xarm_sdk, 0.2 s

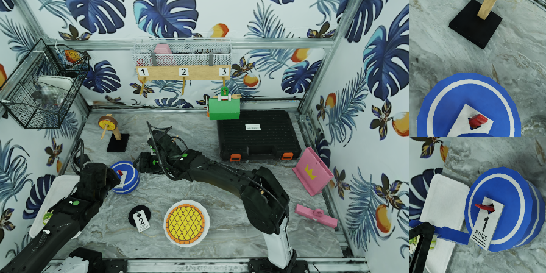R 313 166 187, 30 75 -59, 31 -66 -69, 47. L 297 296 157, 80 17 -57, 42 -84 34, 31. Camera -127 -58 898, 63 0 -78, -1 -100 0
right.set_servo_cartesian([313.3, 166.4, 186.8, -130.3, -25.3, -1.7])
right.set_gripper_position(429)
left.set_servo_cartesian([297.1, 295.6, 157.3, 149.4, -48.2, 50.6])
left.set_gripper_position(282)

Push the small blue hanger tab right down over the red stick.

right.set_gripper_position(437)
left.set_servo_cartesian([319.5, 286.8, 184.1, 151.6, -61.6, 37.8])
left.set_gripper_position(229)
